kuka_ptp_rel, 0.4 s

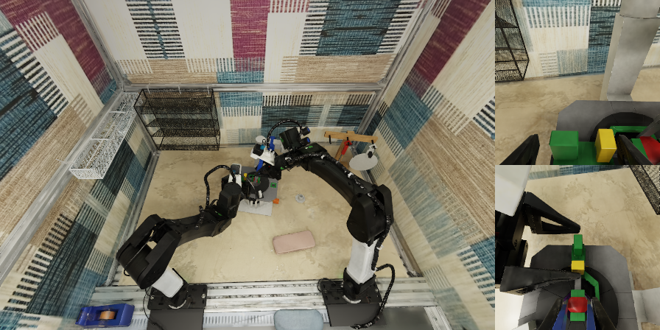R joints 26 110 100 -43 -39 -39, 389 7 229, 13 77 -63, 98 -18 -2, 26. L joints -40 90 41 34 -28 -7, 392 84 190, 95 -19 -23, -19 -98 0, 68. Camera -112 56 884, 63 -1 -77, -3 -100 -1

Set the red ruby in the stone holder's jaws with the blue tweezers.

R: PTP_REL {A1 0.00, A2 0.00, A3 0.00, A4 0.00, A5 0.11, A6 0.00}
R: GRIP(23.3)
L: PTP_REL {A1 -0.01, A2 0.11, A3 -0.03, A4 0.15, A5 -0.04, A6 0.00}
L: GRIP(67.9)
